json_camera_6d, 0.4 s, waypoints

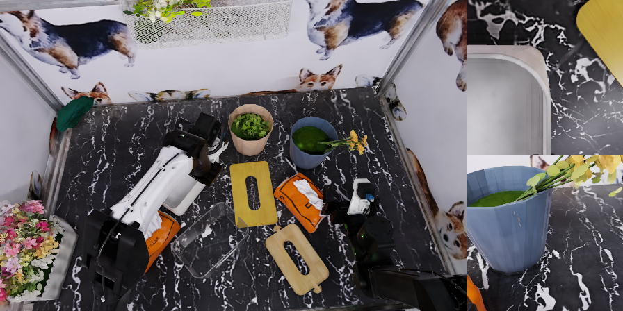R 301 92 794, -4 -74 67, 100 -2 4, 93. L -82 55 844, 7 32 95, 82 52 -23, 6. Camera 843, -2 -47 -88
{"right": {"position": [0.301, 0.092, 0.794], "rotation": [0.012, -0.671, -0.741, 0.999, -0.024, 0.038], "gripper": 0.093}, "left": {"position": [-0.082, 0.055, 0.844], "rotation": [0.566, -0.793, 0.224, 0.822, 0.520, -0.233], "gripper": 0.006}}

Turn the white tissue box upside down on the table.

{"right": {"position": [0.301, 0.092, 0.793], "rotation": [0.012, -0.671, -0.741, 0.999, -0.024, 0.038], "gripper": 0.093}, "left": {"position": [-0.095, 0.028, 0.824], "rotation": [0.500, -0.849, 0.169, 0.865, 0.482, -0.135], "gripper": 0.000}}
